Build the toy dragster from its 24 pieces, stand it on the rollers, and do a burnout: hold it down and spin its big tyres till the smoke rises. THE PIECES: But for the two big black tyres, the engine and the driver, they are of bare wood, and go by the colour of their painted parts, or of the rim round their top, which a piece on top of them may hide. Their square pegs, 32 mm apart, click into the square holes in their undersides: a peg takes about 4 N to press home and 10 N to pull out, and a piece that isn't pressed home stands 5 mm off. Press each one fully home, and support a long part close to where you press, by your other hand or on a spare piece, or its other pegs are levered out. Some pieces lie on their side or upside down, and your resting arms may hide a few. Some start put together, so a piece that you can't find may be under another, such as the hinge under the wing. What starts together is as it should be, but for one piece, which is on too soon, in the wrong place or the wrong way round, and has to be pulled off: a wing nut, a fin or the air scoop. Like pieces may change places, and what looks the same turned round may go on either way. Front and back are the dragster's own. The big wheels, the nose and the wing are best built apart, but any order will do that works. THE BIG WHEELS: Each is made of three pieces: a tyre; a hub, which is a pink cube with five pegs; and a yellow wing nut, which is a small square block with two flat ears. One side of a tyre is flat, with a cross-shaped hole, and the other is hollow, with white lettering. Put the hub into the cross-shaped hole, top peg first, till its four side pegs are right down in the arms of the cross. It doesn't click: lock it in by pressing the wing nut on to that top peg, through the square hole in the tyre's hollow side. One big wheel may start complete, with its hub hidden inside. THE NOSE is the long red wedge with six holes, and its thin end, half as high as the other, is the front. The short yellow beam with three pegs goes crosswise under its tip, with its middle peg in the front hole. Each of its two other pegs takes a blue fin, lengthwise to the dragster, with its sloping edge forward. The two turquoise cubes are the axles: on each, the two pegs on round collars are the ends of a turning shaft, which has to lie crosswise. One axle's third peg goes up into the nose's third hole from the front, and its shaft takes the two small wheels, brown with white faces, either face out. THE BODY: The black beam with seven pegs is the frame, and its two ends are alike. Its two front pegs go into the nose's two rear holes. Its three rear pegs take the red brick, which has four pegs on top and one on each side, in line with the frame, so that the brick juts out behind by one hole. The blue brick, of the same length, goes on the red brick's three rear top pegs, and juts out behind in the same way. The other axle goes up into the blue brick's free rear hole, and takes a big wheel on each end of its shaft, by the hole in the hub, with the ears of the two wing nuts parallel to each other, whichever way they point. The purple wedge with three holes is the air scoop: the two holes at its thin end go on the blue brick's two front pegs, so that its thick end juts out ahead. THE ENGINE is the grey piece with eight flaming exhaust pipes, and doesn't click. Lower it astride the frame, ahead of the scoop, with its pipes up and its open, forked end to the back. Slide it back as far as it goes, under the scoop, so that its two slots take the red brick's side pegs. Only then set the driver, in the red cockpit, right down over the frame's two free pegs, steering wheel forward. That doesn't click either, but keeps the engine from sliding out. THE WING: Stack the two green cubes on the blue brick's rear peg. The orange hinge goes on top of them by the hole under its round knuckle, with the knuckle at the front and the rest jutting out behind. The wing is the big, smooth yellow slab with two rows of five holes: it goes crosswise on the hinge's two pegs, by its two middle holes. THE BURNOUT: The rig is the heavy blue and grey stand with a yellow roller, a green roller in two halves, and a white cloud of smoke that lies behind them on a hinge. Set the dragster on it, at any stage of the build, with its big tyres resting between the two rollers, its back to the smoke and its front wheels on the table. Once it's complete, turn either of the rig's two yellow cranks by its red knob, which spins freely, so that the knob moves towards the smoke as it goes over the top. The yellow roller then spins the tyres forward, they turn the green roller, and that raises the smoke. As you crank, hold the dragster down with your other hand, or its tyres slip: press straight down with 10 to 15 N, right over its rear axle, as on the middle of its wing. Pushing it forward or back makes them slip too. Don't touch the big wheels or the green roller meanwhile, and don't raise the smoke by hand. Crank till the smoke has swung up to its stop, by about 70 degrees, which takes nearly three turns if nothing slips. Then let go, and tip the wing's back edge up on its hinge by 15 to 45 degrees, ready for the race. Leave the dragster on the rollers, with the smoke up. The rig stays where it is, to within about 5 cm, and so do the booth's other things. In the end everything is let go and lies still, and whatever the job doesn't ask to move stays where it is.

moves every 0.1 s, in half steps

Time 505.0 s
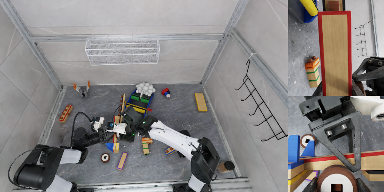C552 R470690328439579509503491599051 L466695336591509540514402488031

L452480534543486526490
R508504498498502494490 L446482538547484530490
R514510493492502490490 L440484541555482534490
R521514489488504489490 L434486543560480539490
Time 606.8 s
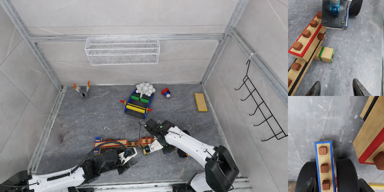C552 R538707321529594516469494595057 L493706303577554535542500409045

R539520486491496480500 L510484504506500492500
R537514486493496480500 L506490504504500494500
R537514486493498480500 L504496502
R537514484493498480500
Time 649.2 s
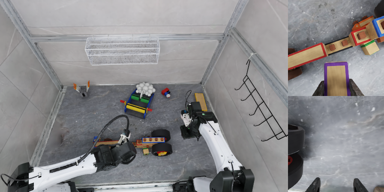C552 R562695331498599514598499520045 L480696311516586548595499470031

L538436512500552502490
L543450514502556500490
L551450514504560500490
L553446512504560498490
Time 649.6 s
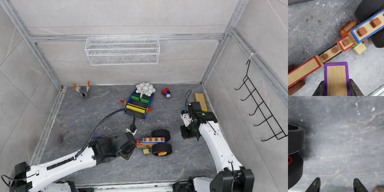C552 R562695331498599514598499520045 L485690314526587542585500448031

L551442512502562496490
L546446508500562498490
L540452502498562502490
L540452498498562502490
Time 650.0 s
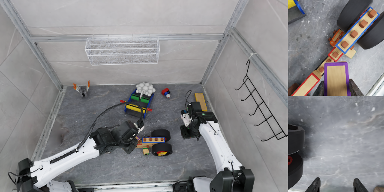C552 R562695331498599514598499520045 L492684318536587533569499427031

L544450498498562498490
L544446500500562496490
L546444500500562494490
L546444500500564494490
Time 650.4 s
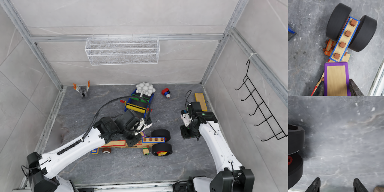C552 R562695331498599514598499520045 L499678322544587522547499412031

L544444498500564494490
L542448496498562494490
L538452492498562494490
L534492492500552494490
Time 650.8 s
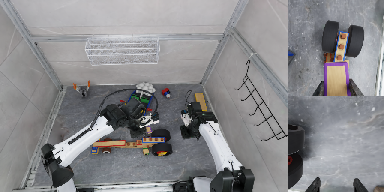C552 R562695331498599514598499520045 L506672326550586510522499402031

L530530491500542492490
L521538487500530494490
L522538495502522492490
L522528503504516490490
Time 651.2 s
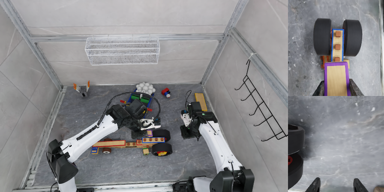C552 R562695331498599514598499520045 L507681326549587503509498400031

L520514501504512490490
L518512503504510490490
L516510501504508490490
L514512499502506490490
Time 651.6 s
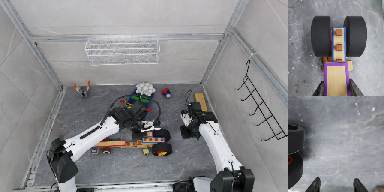C552 R562695331498599514598499520045 L508687326549587502506499400031

L514506499500506490490
L514498499502504490490
L514494499502504490490
L512498495500504490490
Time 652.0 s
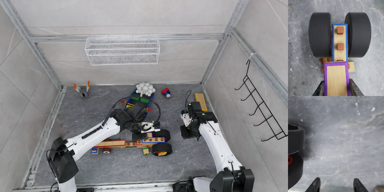C552 R562695331498599514598499520045 L508690327549587502505500400031

L512498495500504490490
L512496495500504490490
L514492495500504490490
L514484495500504490490
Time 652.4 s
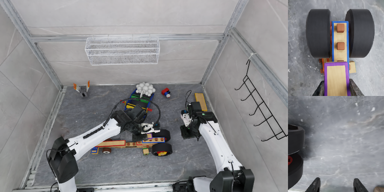C552 R562695331498599514598499520045 L508693327549587502505500400031

L512482495500504490490
L512482493500504492490
L510482492500504492490
L510482492500504492490
L510482492500504492490
L510482492500504492490
L510482492500504492490
L508482492500504492490
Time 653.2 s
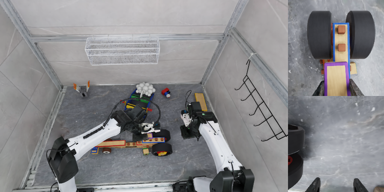C552 R562695331498599514598499520045 L508693327550586503505500400031

L508482492498504492490
L508484492498504494490
L506482492500504494490
L506484492500504494490
